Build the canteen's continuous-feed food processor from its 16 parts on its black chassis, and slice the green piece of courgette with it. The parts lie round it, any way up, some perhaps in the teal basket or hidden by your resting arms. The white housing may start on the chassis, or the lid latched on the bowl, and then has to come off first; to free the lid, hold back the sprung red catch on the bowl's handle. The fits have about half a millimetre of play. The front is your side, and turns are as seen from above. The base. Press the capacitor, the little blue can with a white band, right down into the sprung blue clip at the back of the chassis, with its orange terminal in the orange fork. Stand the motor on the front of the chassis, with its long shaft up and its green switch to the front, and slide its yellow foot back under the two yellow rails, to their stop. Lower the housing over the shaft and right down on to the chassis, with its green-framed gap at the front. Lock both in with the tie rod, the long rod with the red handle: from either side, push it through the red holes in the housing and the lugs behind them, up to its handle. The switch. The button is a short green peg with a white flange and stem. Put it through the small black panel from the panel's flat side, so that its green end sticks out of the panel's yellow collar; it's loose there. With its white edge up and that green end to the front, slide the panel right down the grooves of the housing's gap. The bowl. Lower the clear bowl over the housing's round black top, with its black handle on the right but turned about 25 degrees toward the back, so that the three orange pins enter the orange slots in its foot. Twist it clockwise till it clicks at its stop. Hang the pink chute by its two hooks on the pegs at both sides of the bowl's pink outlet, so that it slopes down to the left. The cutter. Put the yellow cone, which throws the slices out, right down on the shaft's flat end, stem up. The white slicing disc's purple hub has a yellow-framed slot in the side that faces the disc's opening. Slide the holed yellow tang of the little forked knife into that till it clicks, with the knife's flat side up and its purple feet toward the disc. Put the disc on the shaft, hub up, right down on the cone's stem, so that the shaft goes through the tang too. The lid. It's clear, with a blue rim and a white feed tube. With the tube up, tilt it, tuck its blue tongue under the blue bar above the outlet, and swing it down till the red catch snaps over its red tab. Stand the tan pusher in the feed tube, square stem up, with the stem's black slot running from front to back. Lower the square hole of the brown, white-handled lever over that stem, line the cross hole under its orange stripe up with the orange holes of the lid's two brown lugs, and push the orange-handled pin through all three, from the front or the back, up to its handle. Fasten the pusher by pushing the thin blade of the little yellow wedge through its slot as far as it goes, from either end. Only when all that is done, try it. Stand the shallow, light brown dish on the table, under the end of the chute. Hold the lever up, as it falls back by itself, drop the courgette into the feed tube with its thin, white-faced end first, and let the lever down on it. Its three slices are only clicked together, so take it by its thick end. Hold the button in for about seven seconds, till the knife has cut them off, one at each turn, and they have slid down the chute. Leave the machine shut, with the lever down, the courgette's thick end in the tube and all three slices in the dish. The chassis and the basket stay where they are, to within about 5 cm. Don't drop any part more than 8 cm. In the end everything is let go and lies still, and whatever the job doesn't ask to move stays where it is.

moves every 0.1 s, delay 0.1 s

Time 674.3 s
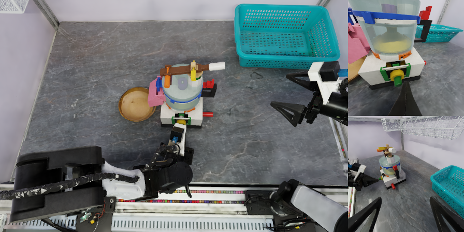C567 R564620321420530552555501583095 L502657306530527592595493471000

L487515495498500509500
L487515495498501510500
L487515495498501510500
L487515495498501510500
L488515495498500509500
L491512496498500507500
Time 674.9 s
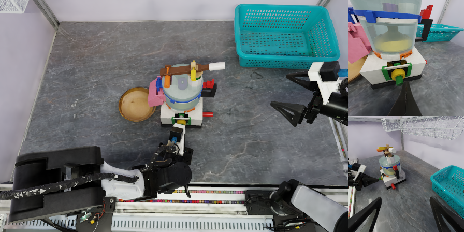C567 R564620321420530552555501583095 L501658306529528591595495471000

L494507498499500505500
L496504499
hold
hold
hold
